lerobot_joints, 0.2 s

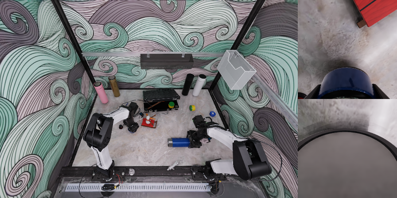R joints 12 78 36 -46 -16 101, 185 -222 34, 0 28 -96, -100 0 0, 65. L joints -22 104 64 -48 1 25, 296 184 36, 3 -4 -100, -73 -68 0, 64. Camera -131 56 876, 65 0 -76, 0 -100 -1
{"right_j1.pos": 12.5, "right_j2.pos": 78.4, "right_j3.pos": 36.0, "right_j4.pos": -45.8, "right_j5.pos": -15.5, "right_j6.pos": 100.9, "right_grip.pos": 66, "left_j1.pos": -21.5, "left_j2.pos": 103.6, "left_j3.pos": 63.8, "left_j4.pos": -47.9, "left_j5.pos": 1.4, "left_j6.pos": 25.4, "left_grip.pos": 65}

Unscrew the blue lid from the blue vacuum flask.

{"right_j1.pos": 12.5, "right_j2.pos": 78.4, "right_j3.pos": 36.0, "right_j4.pos": -45.8, "right_j5.pos": -15.5, "right_j6.pos": 100.9, "right_grip.pos": 50, "left_j1.pos": -21.4, "left_j2.pos": 105.7, "left_j3.pos": 63.8, "left_j4.pos": -48.3, "left_j5.pos": -0.1, "left_j6.pos": 25.0, "left_grip.pos": 50}
